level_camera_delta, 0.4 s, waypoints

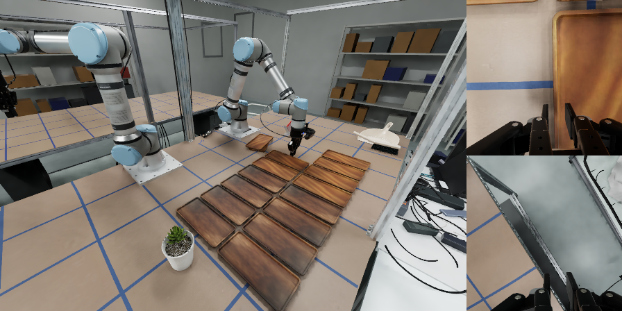R -967 243 790, -1 100 -1, -27 1 96, 22. L 368 556 1000, 0 100 0, -69 0 -72, 22. Camera 592, 0 50 87, 100 0 0

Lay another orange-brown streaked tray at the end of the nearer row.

R500500500500500500501 L500491499500500500501
